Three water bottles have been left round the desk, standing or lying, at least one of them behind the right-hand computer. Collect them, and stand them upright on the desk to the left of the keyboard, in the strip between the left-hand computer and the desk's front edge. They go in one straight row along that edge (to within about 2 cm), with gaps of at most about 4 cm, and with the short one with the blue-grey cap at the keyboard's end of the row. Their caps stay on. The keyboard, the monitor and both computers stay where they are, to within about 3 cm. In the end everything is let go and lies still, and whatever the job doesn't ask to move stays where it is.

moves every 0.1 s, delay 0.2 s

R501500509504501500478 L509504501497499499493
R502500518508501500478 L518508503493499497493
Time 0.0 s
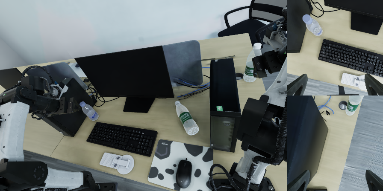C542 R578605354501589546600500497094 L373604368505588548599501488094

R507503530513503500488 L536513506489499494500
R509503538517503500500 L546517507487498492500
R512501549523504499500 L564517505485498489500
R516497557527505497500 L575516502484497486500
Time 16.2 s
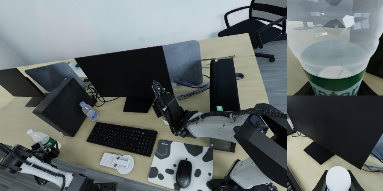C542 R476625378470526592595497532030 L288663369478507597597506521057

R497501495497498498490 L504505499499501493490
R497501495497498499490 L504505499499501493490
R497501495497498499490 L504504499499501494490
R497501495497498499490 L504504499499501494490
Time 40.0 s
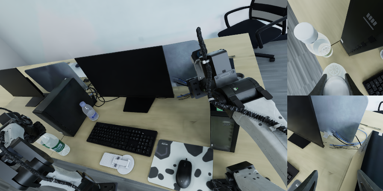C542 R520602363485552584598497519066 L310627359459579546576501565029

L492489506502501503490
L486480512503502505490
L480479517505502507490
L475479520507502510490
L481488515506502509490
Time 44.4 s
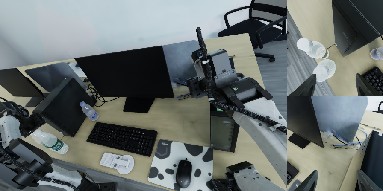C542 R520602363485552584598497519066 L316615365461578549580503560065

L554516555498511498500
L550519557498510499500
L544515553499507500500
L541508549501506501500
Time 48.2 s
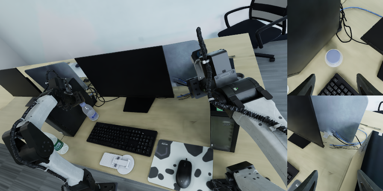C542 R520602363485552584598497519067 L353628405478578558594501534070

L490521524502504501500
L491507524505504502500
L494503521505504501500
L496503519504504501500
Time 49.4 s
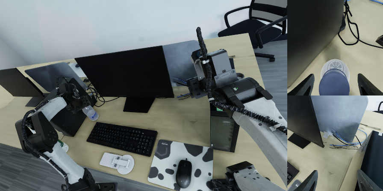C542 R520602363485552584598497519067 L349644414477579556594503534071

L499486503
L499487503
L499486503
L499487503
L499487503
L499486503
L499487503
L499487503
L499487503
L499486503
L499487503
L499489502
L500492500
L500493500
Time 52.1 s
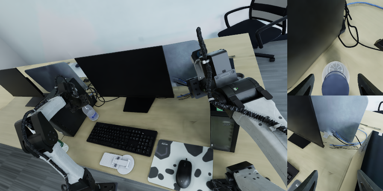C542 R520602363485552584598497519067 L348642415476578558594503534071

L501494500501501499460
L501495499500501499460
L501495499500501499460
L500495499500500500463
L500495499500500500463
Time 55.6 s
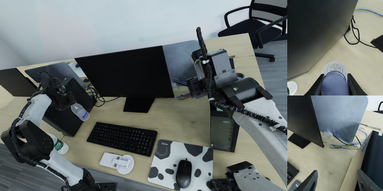C542 R520602363485552584598497519067 L344625404475579556592502539037

L499499506
L499498506
L499498507
L499497507503501501490
L499497507503501501490
L494495494504500502490
L489493482504500503490
L485491462504497503490
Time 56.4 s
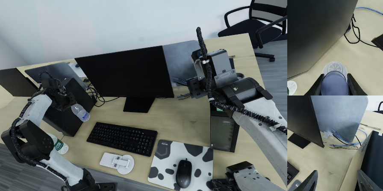C542 R520602363485552584598497519067 L344626403475580555592502539037

L480480447506494504490
L479473441508493505490
L481475441508493504490
L486485445507493503490
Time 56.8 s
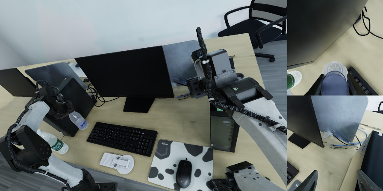C542 R520602363485552584598497519067 L339630390473582550589502545037

L491495447505494502490
L489494455505494504490
L484488462507494506490
L480488469507495508490
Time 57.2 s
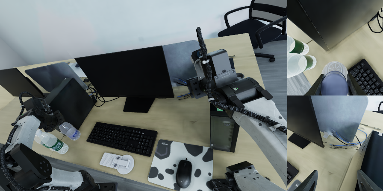C542 R520602363485552584598497519067 L333629371466580549583501556037

L480493471506495508490
L484503481505498507490
L487510489504500507490
L492513498505502507490
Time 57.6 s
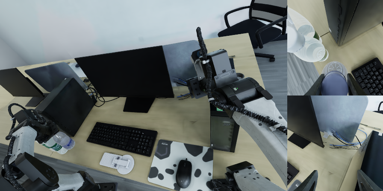C542 R520602363485552584598497519067 L327631358459579546576501565037

L493513504505503507490
L494508507506503507490
L492505509506503507490
L493504508506503506490
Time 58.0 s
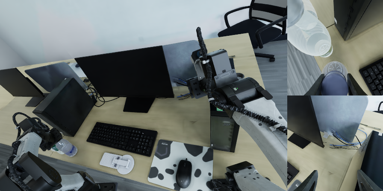C542 R520602363485552584598497519067 L326641354459580544575502566037

L496507505504503505490
L499508502501503503490
L501508500
L505504496497501498490
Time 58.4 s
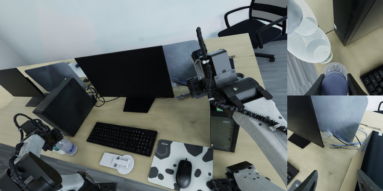C542 R520602363485552584598497519067 L324641356455575549575502566037

L508501493495500495490
L508501493495500495490
L507501493495500495490
L506501494496500496490
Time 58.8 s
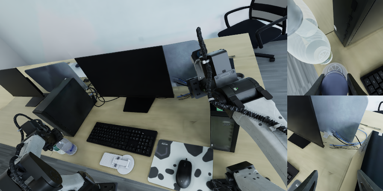C542 R520602363485552584598497519067 L324641356455575549575502566037

L505501495497500497490
L505501495497500497490
L505501495497500497490
L505501495497500497490
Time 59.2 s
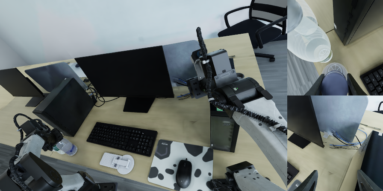C542 R520602363485552584598497519067 L324641356456576548575502566037

L505501496497500497490
L505500496497500497490
L505501496497500497490
L504501496497500498490
L503501496497500498490
L503501496497500498490
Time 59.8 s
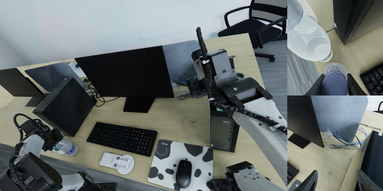C542 R520602363485552584598497519067 L325641356456576548575502566037

L503501496498500498490
L503501496498500498490
L503501496498500498490
L504500497498500498490
L504500497498500498490
L504501497498500498490
L503501496498500498490
L503500496498500498530
L503500497498500498530
L504500497498500498527
L503499498
L502498499
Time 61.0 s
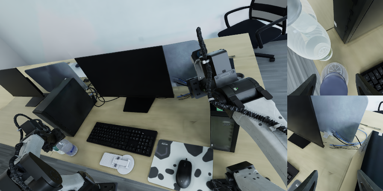C542 R520602363485552584598497519067 L325642355457577547575502566065

L501498499
L501498499
L501498499
L501498499
L504492495498501500500
L507485491497501500500
L510470489
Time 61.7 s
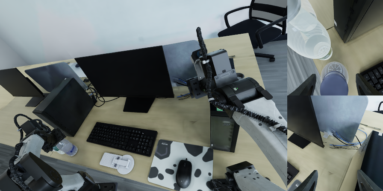C542 R520602363485552584598497519067 L325642355457578546575502566065

L512456487
L512451487
L513454487
L513465486496501498500
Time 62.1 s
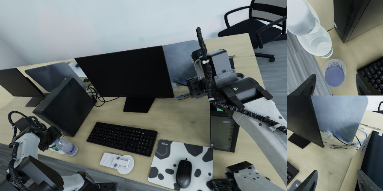C542 R520602363485552584598497519067 L327633353457577547575502566065

L513471486496501498500
L511484488496501498500
L509495490496501498500
L507501492497501498500
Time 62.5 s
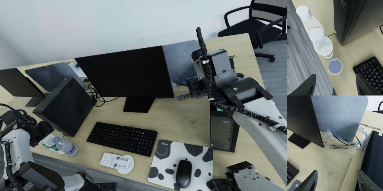C542 R520602363485552584598497519067 L328619351456576548575502566065

L506499494499500499500
L504497496
L504496497
L503496497
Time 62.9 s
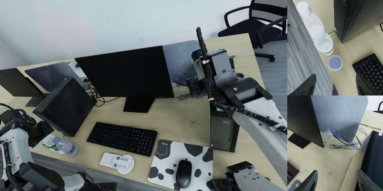C542 R520602363485552584598497519067 L330619350458578546575502566065

L503496497
L503496496
L503496496
L503496497
L503496497
L503496497
L503496497
L503496497
L503496497
L503496497
L503496497
L502496497
L502497498
L501498499
L500498500
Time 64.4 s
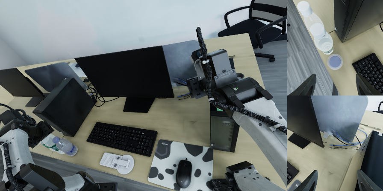C542 R520602363485552584598497519067 L330618349458578546575502566065

hold
hold
hold
hold
hold
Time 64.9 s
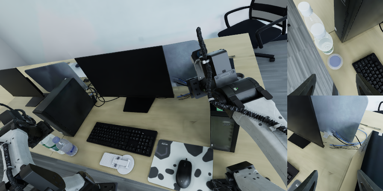C542 R520602363485552584598497519067 L331618349457578546575502566065

done
